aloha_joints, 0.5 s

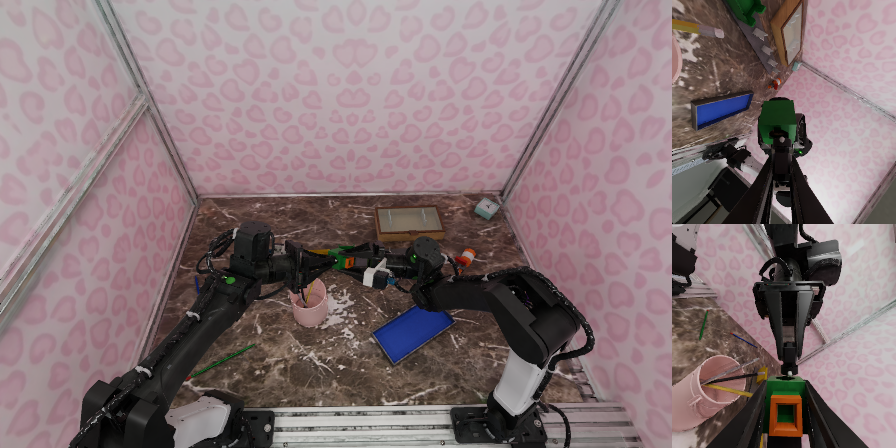R joints 32 104 47 65 -55 -46, 303 38 233, 6 99 9, 61 -11 78, 38. L joints -19 69 52 -14 42 -98, 286 82 256, 37 -85 -38, 59 -10 80, 17. Camera -117 58 883, 63 0 -77, -1 -100 -1
[-0.335, 1.205, 0.903, -0.242, 0.737, -1.710, 0.19, 0.553, 1.820, 0.829, 1.128, -0.966, -0.805, 0.40]

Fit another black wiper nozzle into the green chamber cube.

[-0.340, 1.229, 0.898, -0.229, 0.727, -1.720, 0.03, 0.553, 1.820, 0.829, 1.128, -0.966, -0.805, 0.25]
